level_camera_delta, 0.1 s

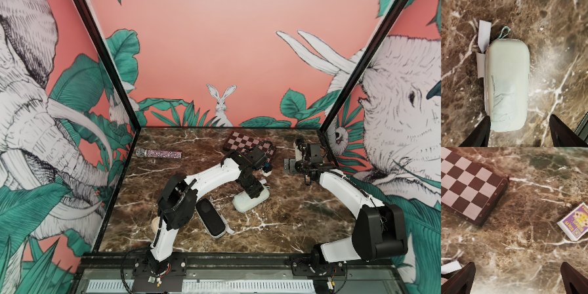R 359 758 519, 5 77 64, 100 -8 2, 92. L 151 776 394, 34 94 5, 51 -14 -85, 64. Camera 894, 1 78 63, 100 -2 0

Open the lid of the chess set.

R485504508502500500501 L483496561509497485508
